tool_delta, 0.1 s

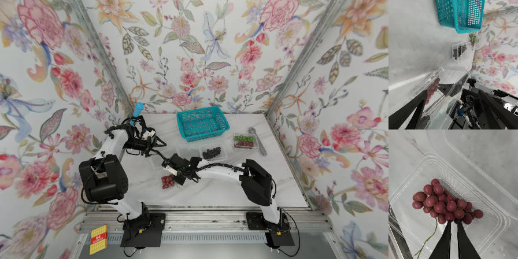R -100 743 269, -40 90 17, 40 1 92, 9. L -186 618 372, 81 58 13, 57 -82 7, 92. Camera 797, 0 77 64, 100 0 0

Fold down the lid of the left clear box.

R499500445499501499508 L490511497508497507501
